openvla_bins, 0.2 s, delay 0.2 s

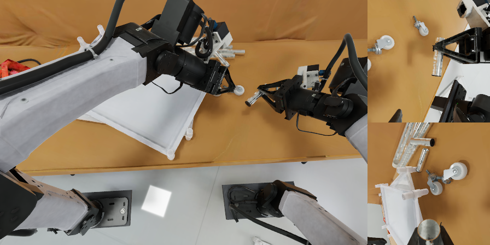R 225 -90 486, -52 -37 77, 48 61 62, 18. L 98 -94 435, 79 19 59, 50 35 -79, 53. Camera 556, 2 -36 -93

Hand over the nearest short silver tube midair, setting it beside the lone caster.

129 128 128 128 128 128 0 133 130 132 127 129 128 144
